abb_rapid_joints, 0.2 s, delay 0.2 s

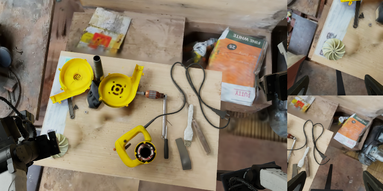R joints -12 76 98 -83 -6 -12, 277 -351 313, 48 0 -87, 3 -100 1, 94. L joints 13 79 67 -66 4 9, 270 360 158, 24 -1 -97, 5 -100 3, 94. Camera 136 59 962, 26 -6 -96, -23 -97 0
T_ROB_R: MoveAbsJ [-11.9,76.4,98.1,-83.1,-5.8,-12.3], vmax, fine, tool0;
T_ROB_R: g_MoveTo 94.0;
T_ROB_L: MoveAbsJ [12.7,78.6,67.4,-65.7,3.7,9.2], vmax, fine, tool0;
T_ROB_L: g_MoveTo 94.0;

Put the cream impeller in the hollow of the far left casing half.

T_ROB_L: MoveAbsJ [12.2,86.9,53.7,-45.6,1.7,6.6], vmax, fine, tool0;
